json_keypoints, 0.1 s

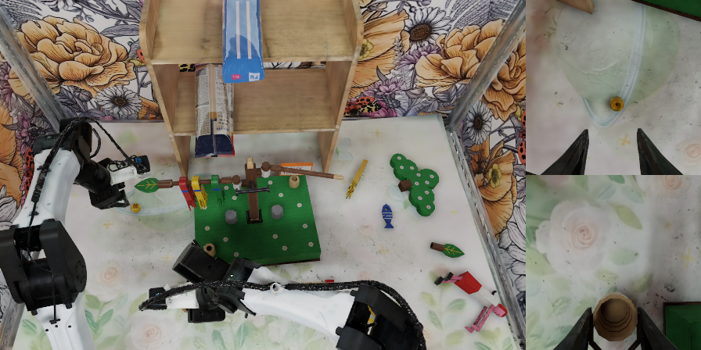R 210 154 56, 4 49 -87, 99 10 10, 47. L 466 340 82, 13 -25 -96, -93 -35 -4, 49. Camera -8 14 926, 53 -2 -85, -2 -100 1
{"right": {"points": [205.6, 95.6, 160.1, 177.2, 150.8, 52.2, 243.4, 157.6, 58.9]}, "left": {"points": [450.4, 369.7, 196.8, 434.3, 327.8, 80.3, 498.5, 352.1, 82.9]}}

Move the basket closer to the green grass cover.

{"right": {"points": [203.5, 92.1, 139.0, 173.3, 144.5, 30.8, 234.6, 150.3, 34.1]}, "left": {"points": [449.1, 369.6, 193.8, 429.0, 328.5, 77.7, 492.9, 352.8, 78.2]}}
